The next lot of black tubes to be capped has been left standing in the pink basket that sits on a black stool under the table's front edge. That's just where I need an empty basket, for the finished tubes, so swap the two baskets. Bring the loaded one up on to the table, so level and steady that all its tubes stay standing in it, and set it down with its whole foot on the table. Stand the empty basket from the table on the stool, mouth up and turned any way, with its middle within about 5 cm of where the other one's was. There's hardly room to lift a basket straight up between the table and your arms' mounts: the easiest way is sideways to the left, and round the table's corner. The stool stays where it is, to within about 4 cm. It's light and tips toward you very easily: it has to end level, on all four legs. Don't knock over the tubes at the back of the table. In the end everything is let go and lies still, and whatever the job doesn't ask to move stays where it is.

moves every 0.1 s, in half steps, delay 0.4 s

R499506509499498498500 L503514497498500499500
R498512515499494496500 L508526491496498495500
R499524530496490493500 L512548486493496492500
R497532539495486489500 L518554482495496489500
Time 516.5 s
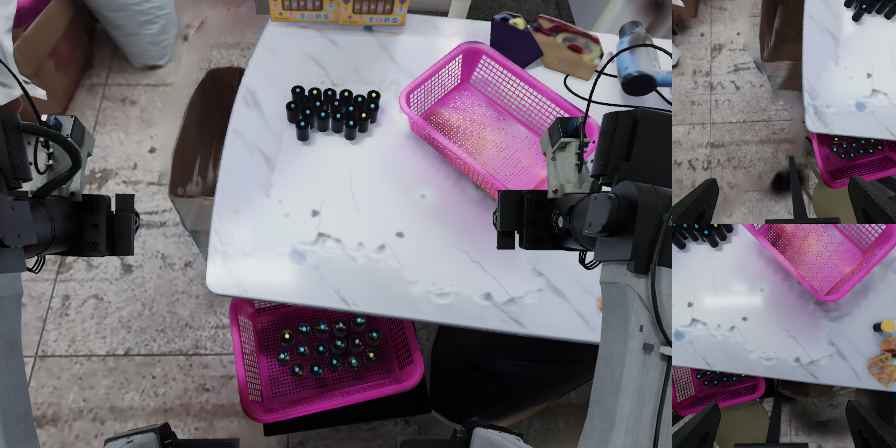C564 R566643320499588547600500503092 L432639315501587549600501498092

R498540549495480485495 L524568476492494486495
R499544552495478483495 L532578474491494484495
R500548556494476479494 L539590469490494480494
R500552561493474477500 L541596469487494477500
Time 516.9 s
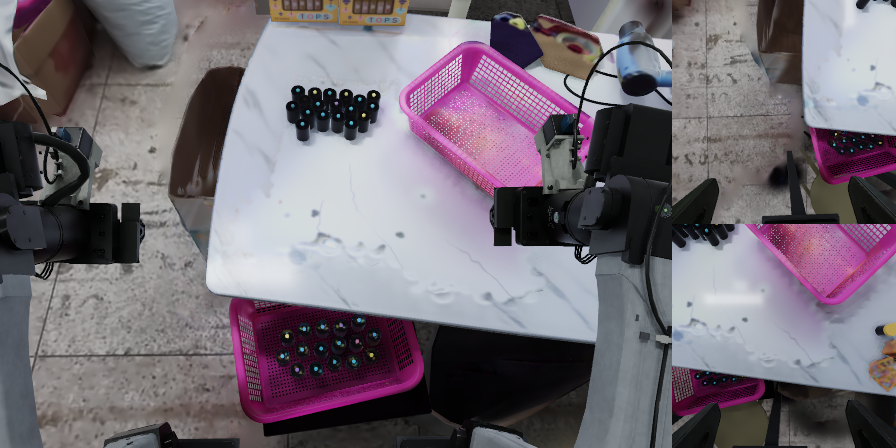C564 R566645323498589546600499506092 L432645313502589545600499499092

R499558565494472475494 L544604466486494475494
R500560569494472475495 L546608465486494473500
R500562569494470473493 L549614462486494473494
R501562571496470472495 L549614462485496471500
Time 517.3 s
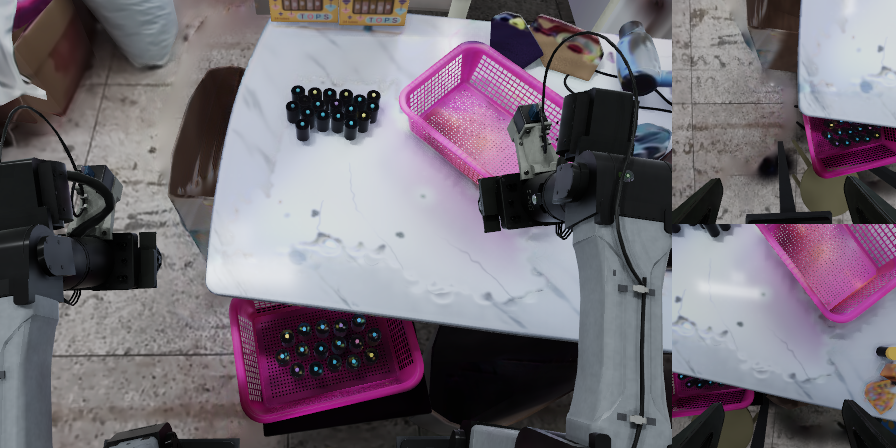C564 R565653333499590544598493517086 L435660308506592538600493502085

R501564571498468471494 L551616461485496471494
R501564571498468471500 L551616461484496469500
R501564571498470471494 L550614460486496469494
R498562570498470471495 L550612460484498469500
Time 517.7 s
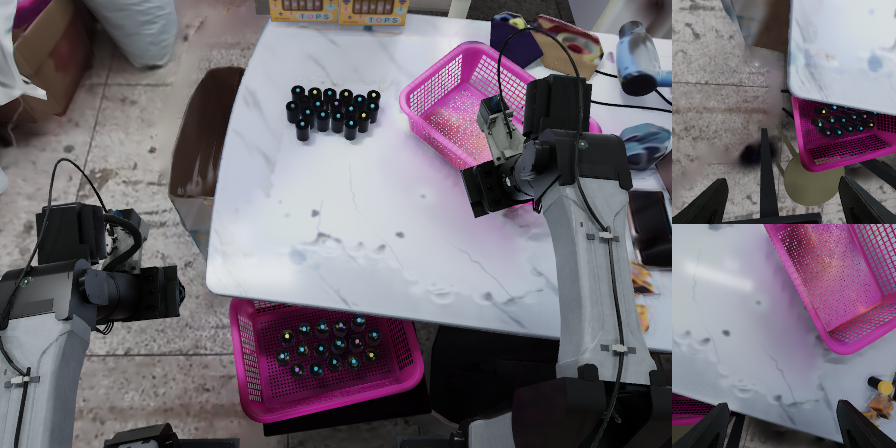C564 R564663345502591542593483531078 L441679302515594529598483507078

R500558569498472471494 L550608460484498469494
R500552569500472473500 L550606460482498470500
R500542569504474474495 L548596460485500471500
R501530571509476476500 L547590461486500473500
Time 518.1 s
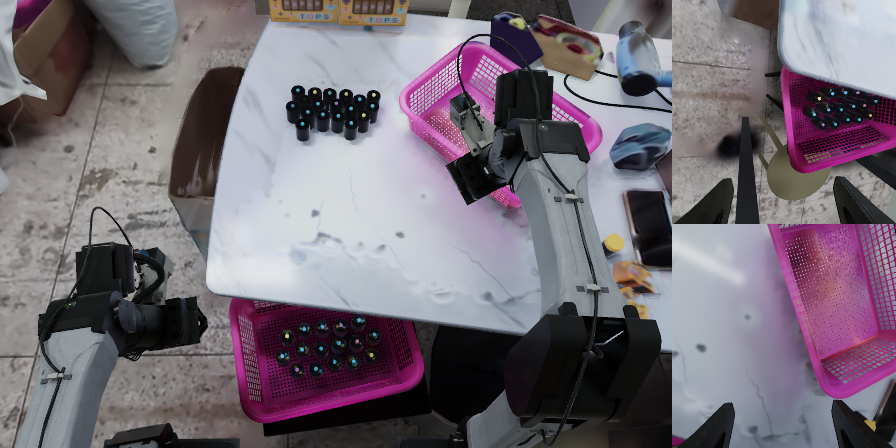C564 R563674358506590543585472545071 L446700296526594522595471511071

R501518565510478478500 L541578462486500475500
R502516560509480481500 L540570465487500477500
R501508552507484483500 L535554471490500480495
R499500546508488485500 L530540474492502481495
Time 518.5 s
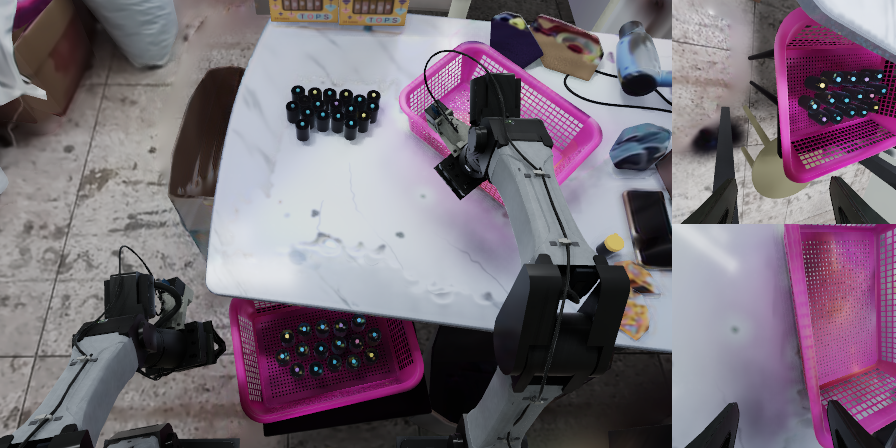C564 R562686367510590543574465557065 L452718291536592516591462515066

R500490535507492489500 L524520482493502485500
R502482529508494493500 L517506488497500489500
R503478524509498495500 L513498496500500492500
R503478522509498495500 L512498498502500493500
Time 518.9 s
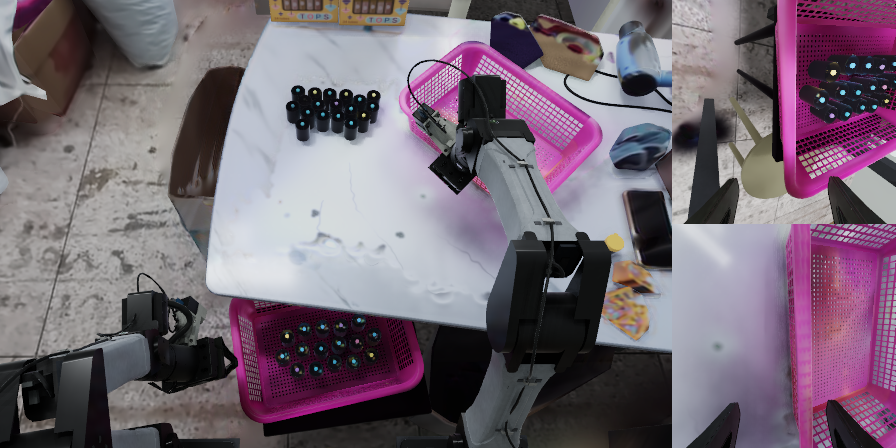C564 R562692374513589545566459563064 L455730286543589511588455517063

R504480520507500496500 L510498499502500493500
R504480520507500496500 L510498497500500494500
R503484516505500496500 L508498498
R501492510 L506500498
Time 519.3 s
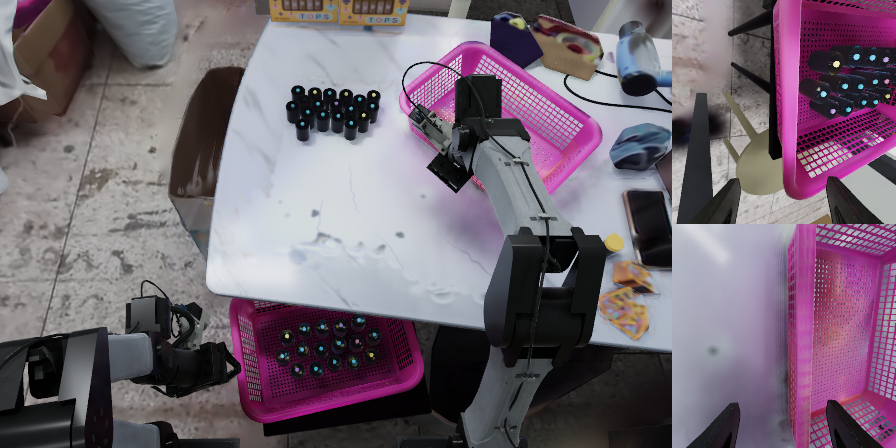C564 R562693375513588545563457565064 L457732285546588509586453518061

R499498504 L504500499
hold
hold
hold
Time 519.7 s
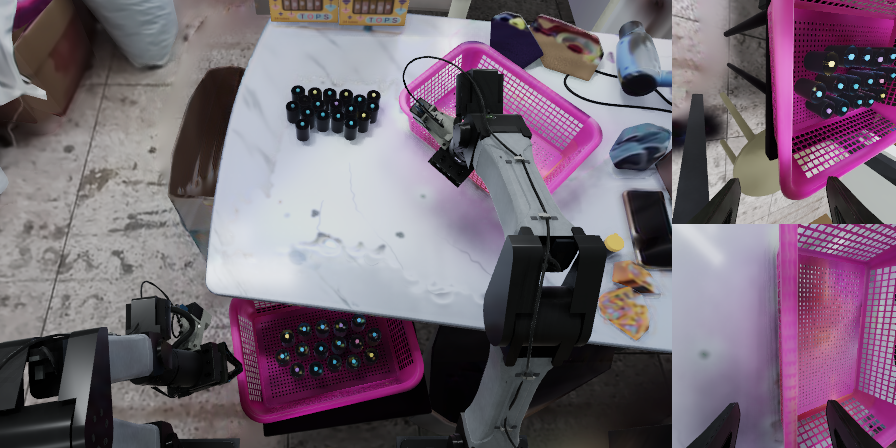C564 R562690378514587548562455564064 L457732285548587510585451518061

hold
R504528520 L504508501
R509554537 L511516503
R513576544498500501494 L519526500
R514582538496498501494 L522534497
R511556528499498502489 L524540497494496500500
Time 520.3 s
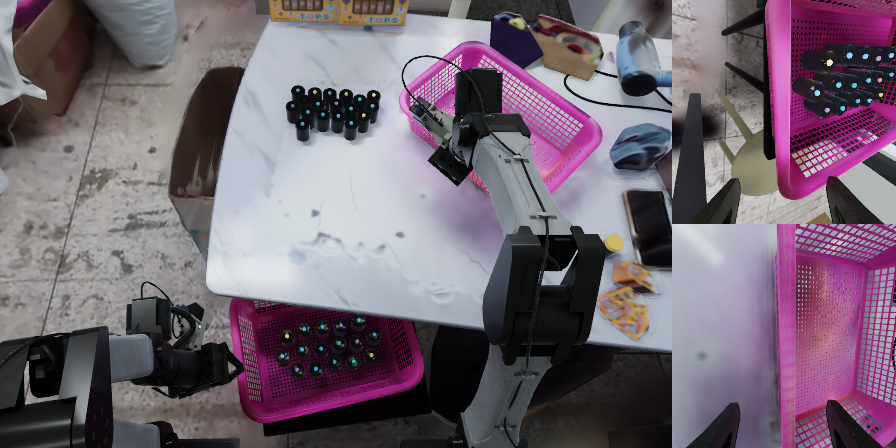C564 R562691379515586548562454563064 L458732285549587510585450518061

R512532519501500502491 L525544494492496500500
R514508512502502501485 L524544495492494500500
R513500509502502501489 L521544494492494502500
R511498503501502504485 L515540495492494502500
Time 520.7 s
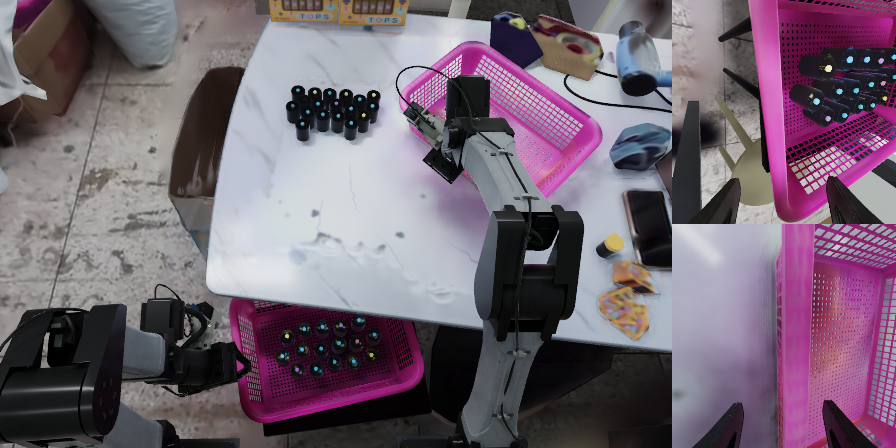C564 R562703386515586548561454564057 L461736286549587511585450514061

R511502501501502504489 L511536495493494504500
R511504501499502502485 L506528498495494504488
R510504499499502502490 L503520503497494505488
R510504499499500502488 L497514505497496505484
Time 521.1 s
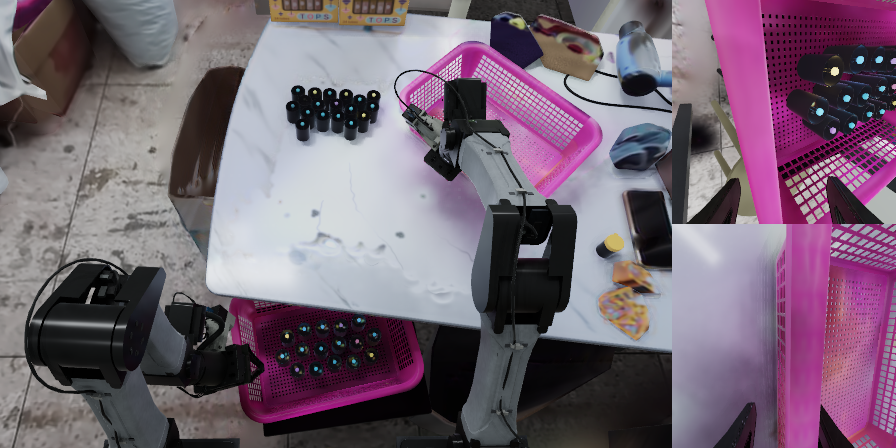C564 R562705388515586548561453564038 L466744287550586510585449514061

R505504496499500502492 L494508508500496506490
R499504498499498502491 L493506511502496506485
R495504497499498502494 L493508511502498506489
R496504499499498502489 L492508509502498506485
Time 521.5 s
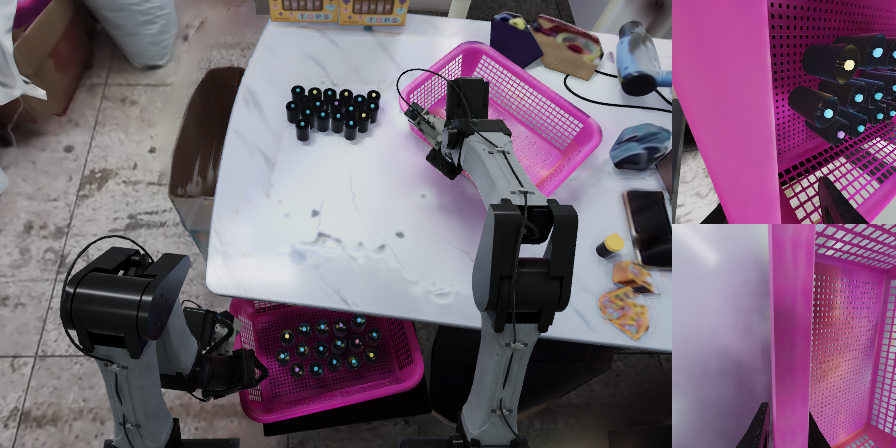C564 R564705388516586549561453564020 L469747285551586508584449517047

R496504499499498502489 L494508508502498506490
R496494499498498501490 L496506507501498504488
R496484499 L498502507501500502492
R492470488 L500502506501500502491
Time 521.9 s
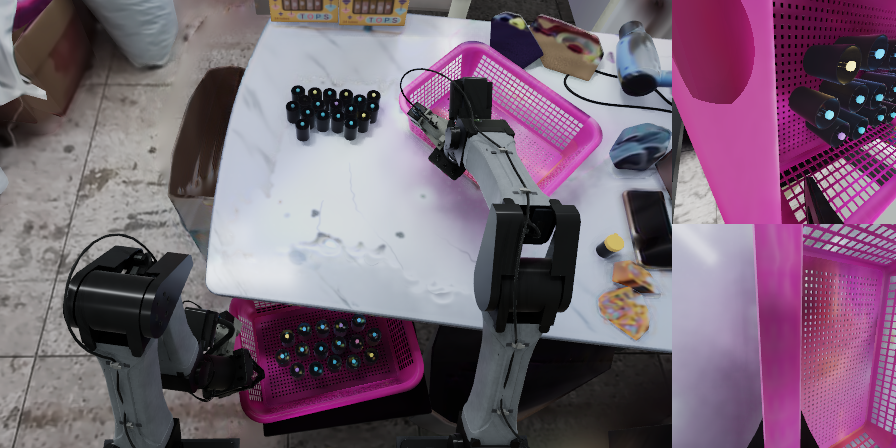C564 R564705388515586549562453563012 L469748286550586509584449518028

R489458478502496499490 L502500506500500500495
R477448444502492499490 L503500503500500500489
R464438410502488499490 L503500503502500499489
R454434384506486498490 L503494503501502498490
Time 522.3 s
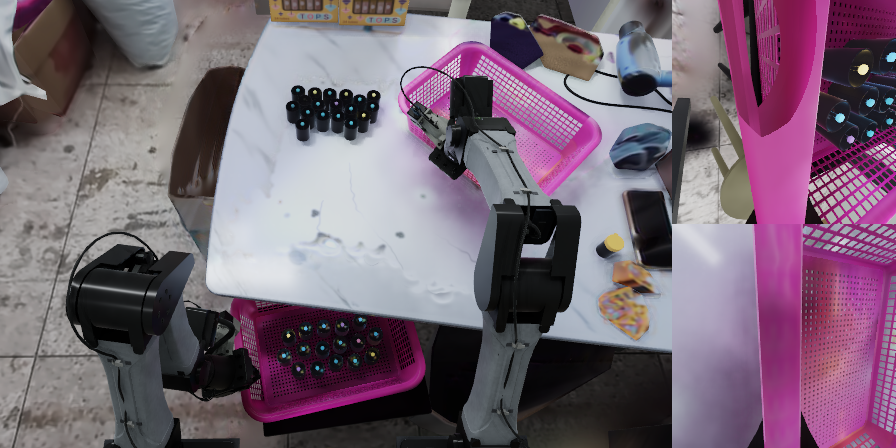C564 R564705388514587548562454564011 L468749286548587509585451518013

R444434377510482497490 L502488501
R442436380511482497490 L502480501
R449440386511482497490 L503472503
R462452409511488497490 L503474503
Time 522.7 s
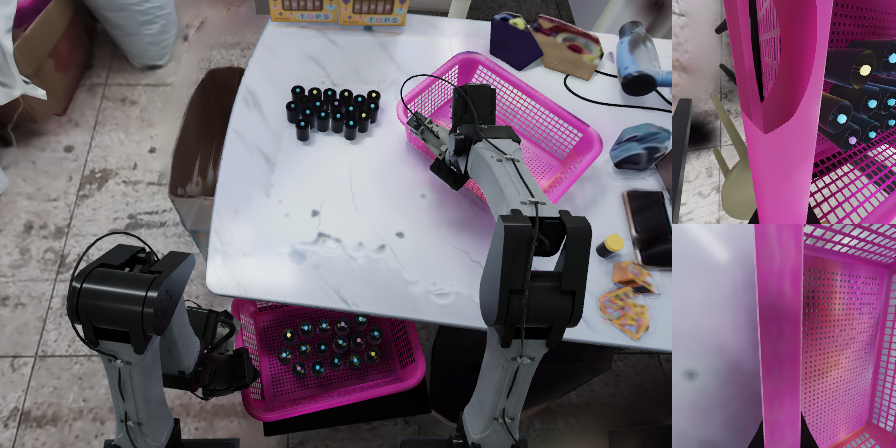C564 R562703377512589545561458568011 L468749286547588509586452518011

R472462429511490497490 L504476505
R486472460511494497490 L507480504505502494490
R494476481510498497490 L509482501504502493490
R499476496509500495490 L509486501504502493490
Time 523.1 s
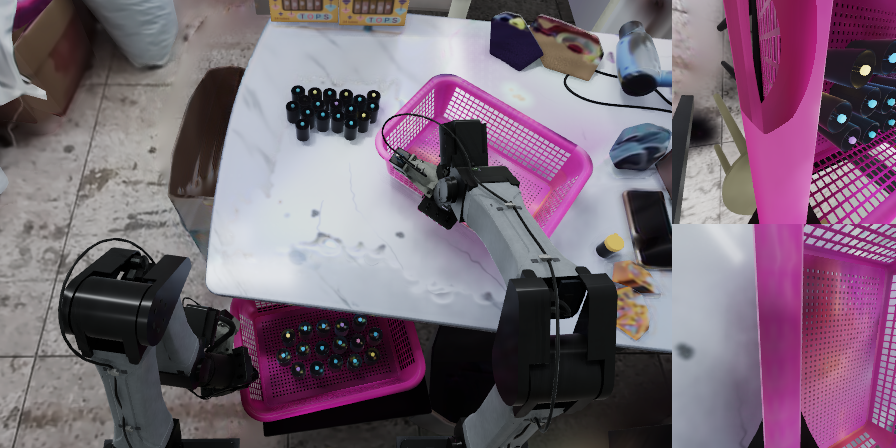C564 R552697357506589545554459573011 L467747286546588508586453519011

R501476496509500495490 L511486501503502491490
R499476496509500495490 L511486501503502491490
R501476498509500495490 L511486501503502491490
R502478499509502495490 L511486501504502493490
